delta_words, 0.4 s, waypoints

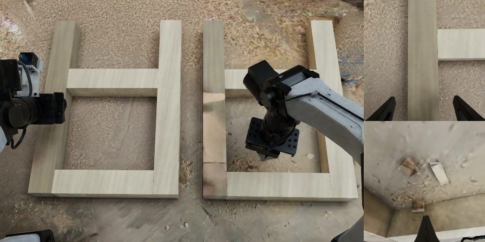R 160 805 219, -7 96 -26, 95 -1 -31, 0. L -337 767 337, 1 87 49, 100 1 -2, 78. Camera 859, -3 93 36, 100 3 0

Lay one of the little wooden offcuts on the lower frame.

R left 5 down 3 near 2 tipnear 2 ccw 1 tipleft 1 open 36 L right 0 open 1
